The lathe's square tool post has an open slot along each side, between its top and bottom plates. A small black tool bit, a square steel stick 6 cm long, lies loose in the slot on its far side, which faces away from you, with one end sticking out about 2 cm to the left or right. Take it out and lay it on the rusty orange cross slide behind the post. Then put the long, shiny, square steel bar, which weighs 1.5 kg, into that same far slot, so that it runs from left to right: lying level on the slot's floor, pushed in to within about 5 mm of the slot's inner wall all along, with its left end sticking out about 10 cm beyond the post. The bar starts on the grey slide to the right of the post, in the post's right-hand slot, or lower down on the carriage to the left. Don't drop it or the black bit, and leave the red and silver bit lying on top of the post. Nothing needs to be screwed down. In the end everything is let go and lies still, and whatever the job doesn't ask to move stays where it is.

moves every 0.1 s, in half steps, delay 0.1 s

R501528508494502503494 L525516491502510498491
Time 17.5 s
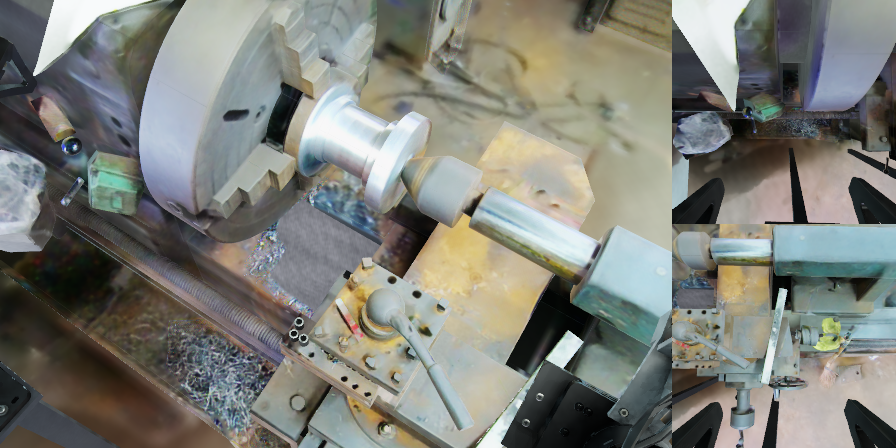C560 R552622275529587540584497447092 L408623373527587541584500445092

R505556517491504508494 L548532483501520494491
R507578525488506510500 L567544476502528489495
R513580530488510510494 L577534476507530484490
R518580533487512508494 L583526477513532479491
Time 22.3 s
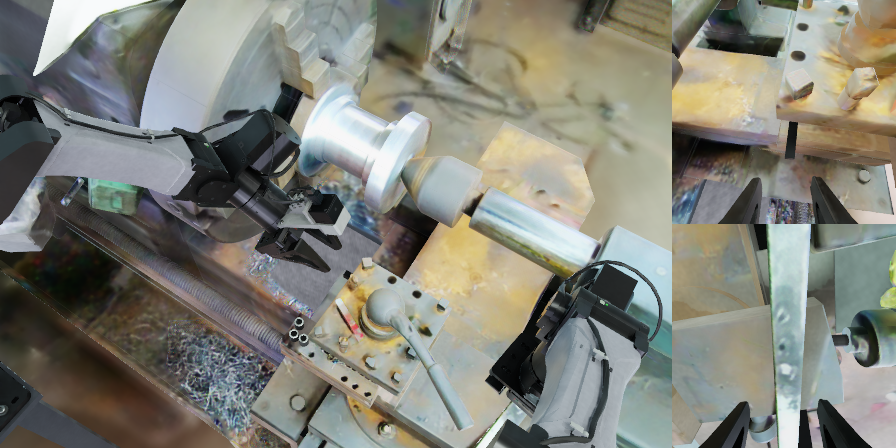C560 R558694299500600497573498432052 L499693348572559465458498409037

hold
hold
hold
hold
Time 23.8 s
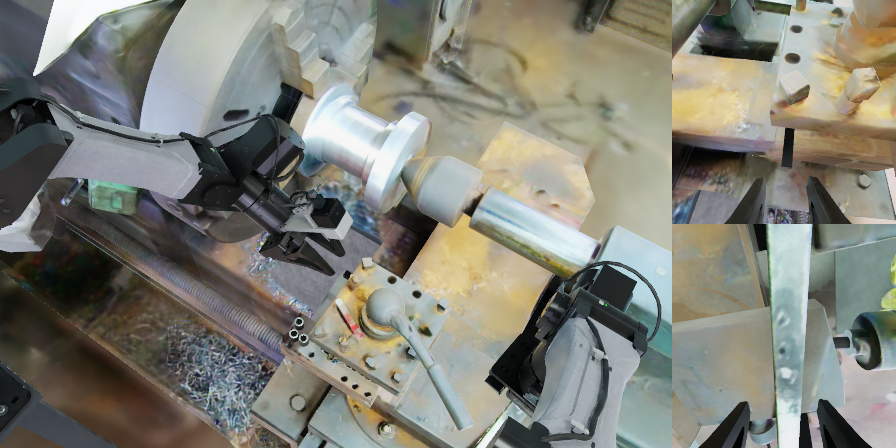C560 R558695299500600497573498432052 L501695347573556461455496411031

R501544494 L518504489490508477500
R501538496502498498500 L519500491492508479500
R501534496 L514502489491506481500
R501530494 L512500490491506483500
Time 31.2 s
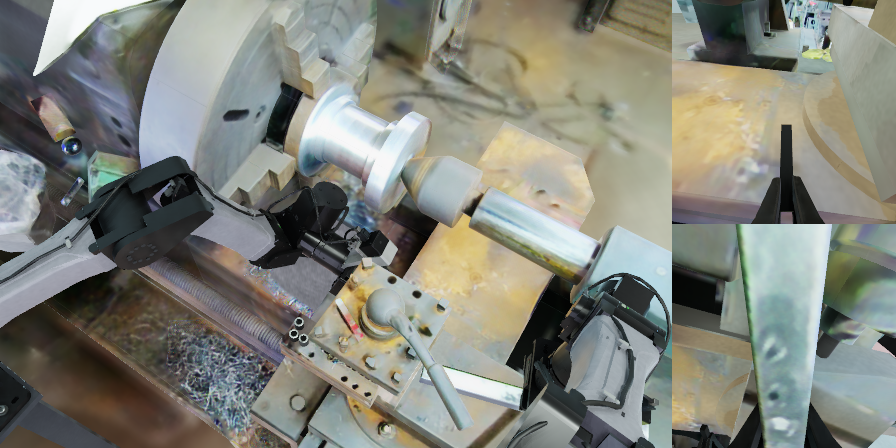C560 R566706302492600496472494404026 L525727350584527453454492412009

R538438520505566493490 L507502503507498493491
R534438518505552493490 L507502503507498493491
R529438515505536493490 L507502503507498493491
R524438512505522493490 L507502503507498493491
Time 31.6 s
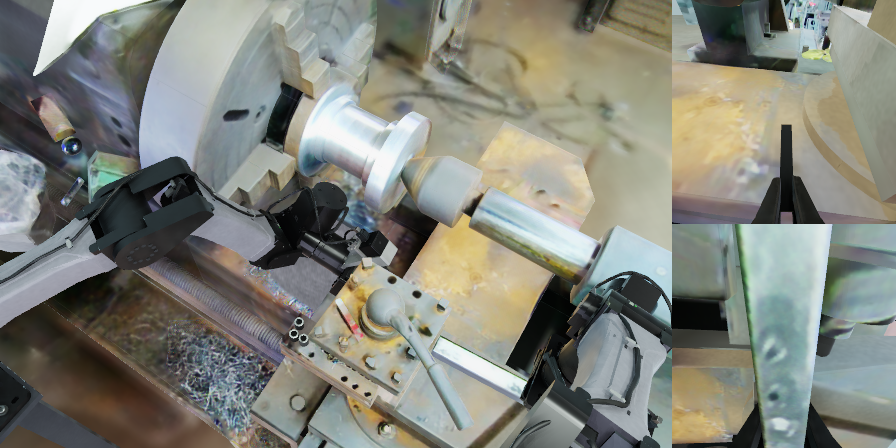C560 R568706303491600497451493413026 L525727350585526454453494412009

R524436512505516493490 L507502503505498495491
R524438512505512493490 L505502503
R524438512505512493490 L504502501
R521440513505508493490
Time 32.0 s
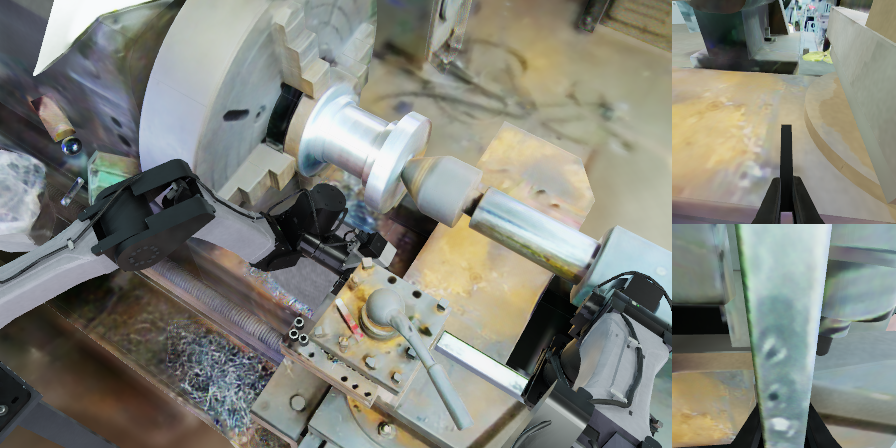C560 R569705303491600497447493416026 L525727350585525454453497412009

R515446514507504493490
R508456513505502495490
R501466508505500495490
R501470506503498495490
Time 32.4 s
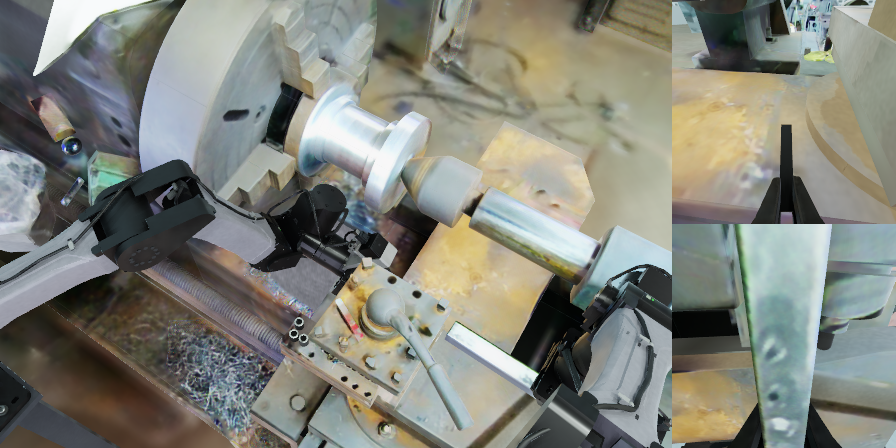C560 R571702304492600498443494418026 L526727350586525455454498411009

R501474508505498495490
R505474507505498495490
R508476509507498493490
R507482507505498495490
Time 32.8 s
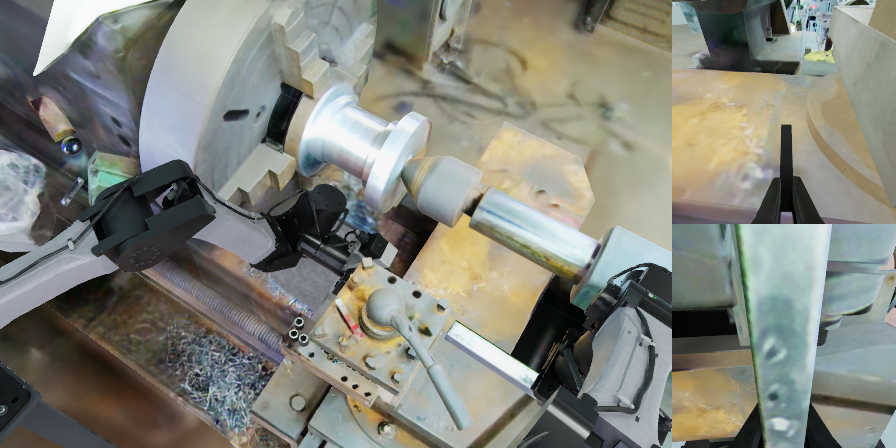C560 R571700304492600498443494418026 L526727350586525455454498411009

R505492505
R505504503
R502508502
R502508502
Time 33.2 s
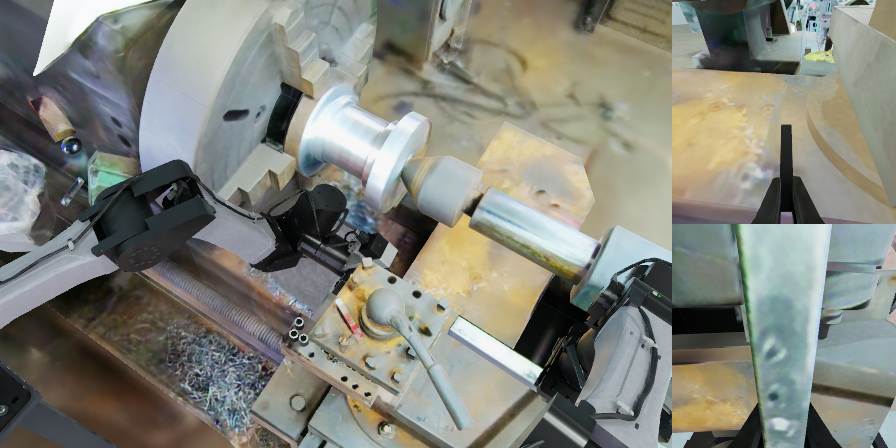C560 R572697304493600500443496418026 L526727350586525455454498411009

R502508502 L498502500500500502517
R502508502 L498502500500500502517
R502508502 L498502500500500502514
R502508502
R502508502
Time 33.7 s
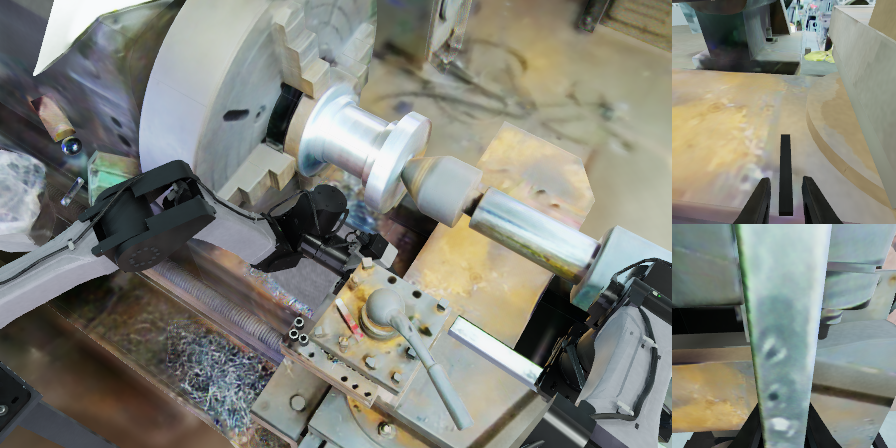C560 R572697304493600500443496418026 L526727350586525455454498411024

R502508502
R502508502
R502508502
R502508502 L492482503
R502506502 L487462506
R500506502 L468428504498498502500
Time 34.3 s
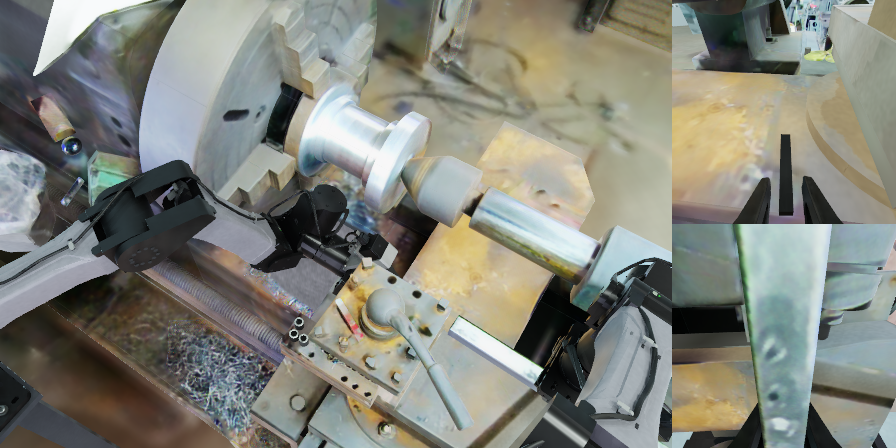C560 R572697304494600500443497418026 L526727350586525455454499411024

R500506500 L453392500498496500500
R500506500 L470360513502482498500
R500506500 L500328520505474491500
R500506500 L524348522507478484500
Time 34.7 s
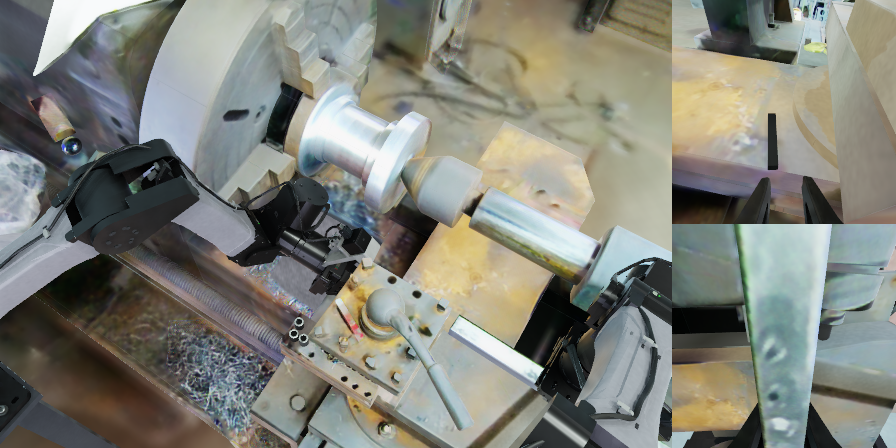C560 R572697305494600501443497418026 L517722350585533460460490409024

R500506500 L525352524508472490500
R500506498 L512366522508466499500
R498506498 L489376518508464513500
R498506498 L479372518513466518500
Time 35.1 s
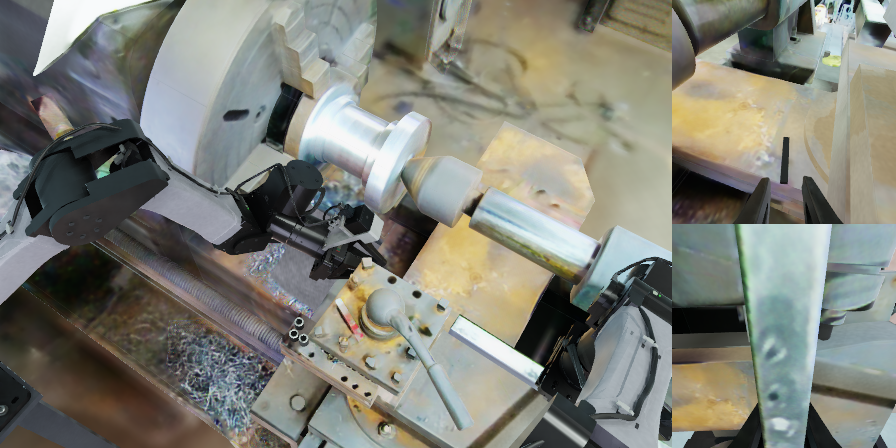C560 R572697305494600501443497418026 L517708352588538473474492404024

R498506498 L462388515514474524500
R500504498 L445412510514478532500
L430432504512486532500
L418440496512490530500
